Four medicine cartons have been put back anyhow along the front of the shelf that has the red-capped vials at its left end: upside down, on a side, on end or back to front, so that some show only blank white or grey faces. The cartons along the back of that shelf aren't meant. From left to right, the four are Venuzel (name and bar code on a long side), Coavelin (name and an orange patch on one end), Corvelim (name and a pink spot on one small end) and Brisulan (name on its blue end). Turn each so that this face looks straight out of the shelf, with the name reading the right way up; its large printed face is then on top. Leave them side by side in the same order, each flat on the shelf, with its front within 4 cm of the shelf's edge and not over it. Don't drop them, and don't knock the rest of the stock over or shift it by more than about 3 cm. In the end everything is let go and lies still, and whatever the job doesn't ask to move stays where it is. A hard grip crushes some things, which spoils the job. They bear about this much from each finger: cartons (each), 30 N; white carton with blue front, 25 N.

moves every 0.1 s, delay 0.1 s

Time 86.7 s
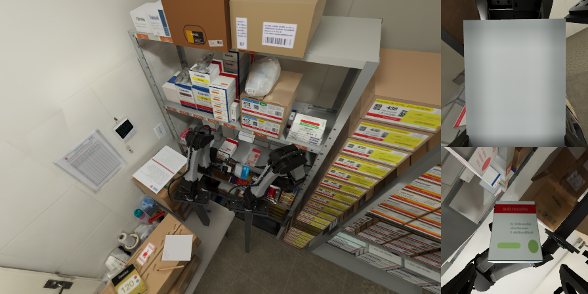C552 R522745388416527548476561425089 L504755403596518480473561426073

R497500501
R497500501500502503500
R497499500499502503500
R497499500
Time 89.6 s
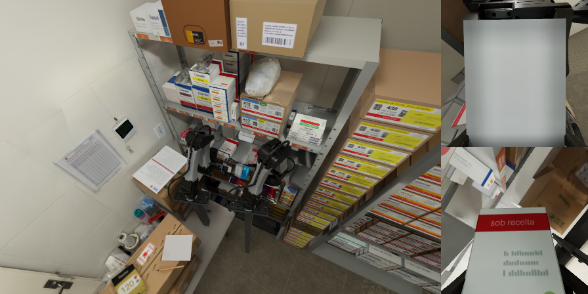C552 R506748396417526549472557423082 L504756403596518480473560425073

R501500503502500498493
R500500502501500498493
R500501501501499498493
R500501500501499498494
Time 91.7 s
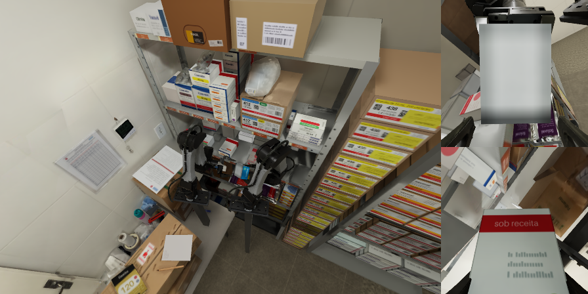C552 R506748396417526549474560424073 L496754405596518481474561425092

R502497499500500496500 L487499501
R505495498502500491500 L486500501
R510493497504500485500 L482506511499497500500
R513492496504501481500 L479512519499494501500
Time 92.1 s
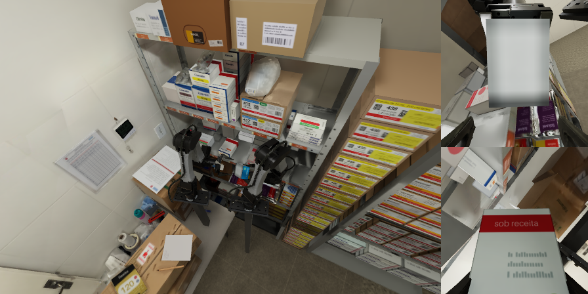C552 R507747396418530549478563425073 L492754407597519482474562426092

R509495496502501486500 L483512516499494501500
R509496495501501485500 L490510507498498500500
R510497494501501483500 L496505497
R514496494502502479500 L498503496497501499500
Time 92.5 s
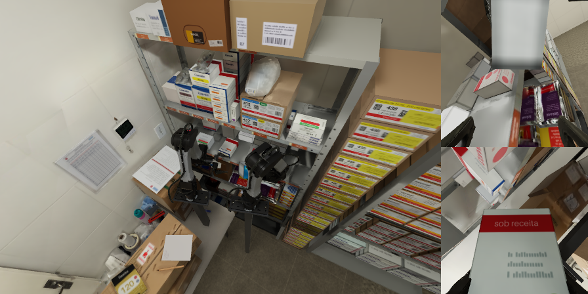C552 R511745396425542552491570429073 L488757413597520489478564426092

R517496494503503476500 L499501497497500499500
R518498495503504476500 L499500498497500499500
R519499495503504476500 L499500497496500499500
R522500497504504476500 L499501497496500499500
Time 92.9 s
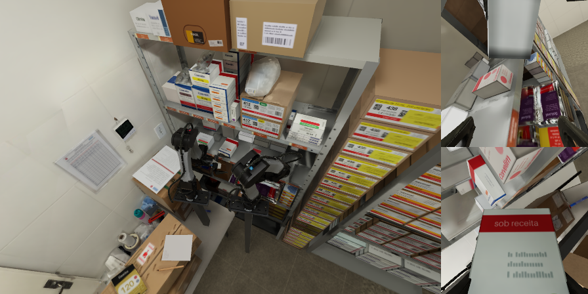C552 R516742394439556556508574434073 L488757413597520488478564426092

R526500498505503475500 L499500498
R529501500506503474500
R532501502507502472500
R535500504508500470500
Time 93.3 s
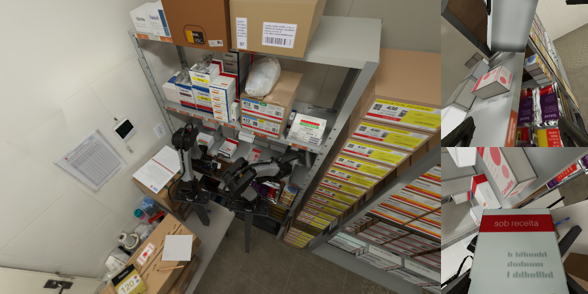C552 R522741393455566560522573436073 L488757412597519488479562425092

R537500505509499469500
R540501506509498469500
R542502508510498468500
R543503509510497467500
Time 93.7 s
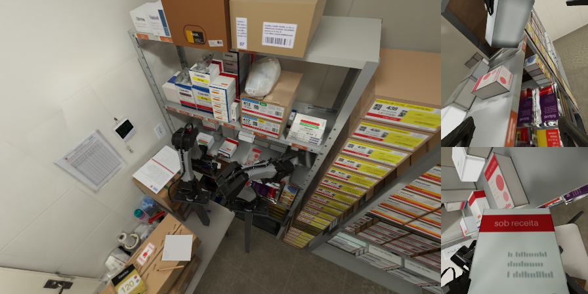C552 R530742393471571564539570440073 L488757412597519488479562424092

R545503511510497466500
R546502513511498465500
R548501514512498464500
R548500515512499463500
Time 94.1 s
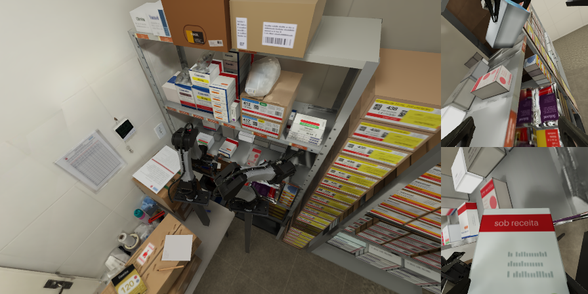C552 R538745394487572568556562445073 L488757412597519488479562424092

R549498516513499462500
R549495518513499461500
R550492518514499461500
R552490519512499460500
